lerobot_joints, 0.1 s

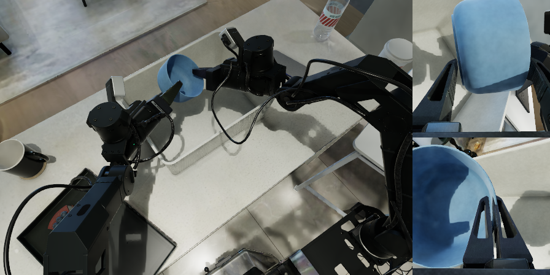R joints 13 124 -71 -39 17 24, 557 -160 209, 80 50 -33, 30 -81 -50, 4. L joints -31 142 -102 -36 -31 -45, 526 -72 232, 47 -87 -13, -48 -38 79, 70. Camera 193 34 724, 34 -21 -92, -52 -85 0
{"right_j1.pos": 12.8, "right_j2.pos": 124.0, "right_j3.pos": -70.9, "right_j4.pos": -39.4, "right_j5.pos": 17.3, "right_j6.pos": 23.8, "right_grip.pos": 4, "left_j1.pos": -30.8, "left_j2.pos": 142.2, "left_j3.pos": -102.3, "left_j4.pos": -36.0, "left_j5.pos": -30.6, "left_j6.pos": -45.3, "left_grip.pos": 70}

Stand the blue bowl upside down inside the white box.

{"right_j1.pos": 12.9, "right_j2.pos": 124.1, "right_j3.pos": -70.7, "right_j4.pos": -39.6, "right_j5.pos": 17.3, "right_j6.pos": 23.8, "right_grip.pos": 0, "left_j1.pos": -30.8, "left_j2.pos": 142.2, "left_j3.pos": -101.8, "left_j4.pos": -36.4, "left_j5.pos": -30.6, "left_j6.pos": -45.3, "left_grip.pos": 56}
